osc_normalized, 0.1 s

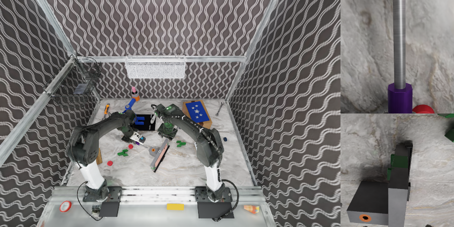R 280 -40 142, -8 12 -99, -42 -90 -8, 46. L 298 167 58, -12 -23 -97, -89 45 0, 17. Camera -105 -61 883, 62 0 -79, 0 -100 1

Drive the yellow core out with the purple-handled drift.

[0.004, 0.019, 0.004, 0.006, 0.011, -0.007, 0.02, 0.000, 0.000, 0.000, 0.000, 0.000, 0.000, 0.94]
